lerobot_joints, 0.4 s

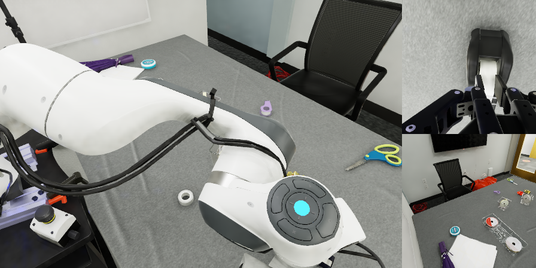R joints -54 74 -2 -42 25 123 -88, 528 -644 76, 34 5 -94, -32 94 -7, 20. Camera 261 -722 632, 40 62 -68, 81 -58 -5
{"j1.pos": -54.4, "j2.pos": 73.5, "j3.pos": -1.8, "j4.pos": -42.0, "j5.pos": 24.6, "j6.pos": 122.5, "j7.pos": -88.4, "grip.pos": 23}

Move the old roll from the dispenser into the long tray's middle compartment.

{"j1.pos": -54.1, "j2.pos": 70.3, "j3.pos": -2.0, "j4.pos": -45.4, "j5.pos": 24.9, "j6.pos": 122.7, "j7.pos": -88.5, "grip.pos": 0}
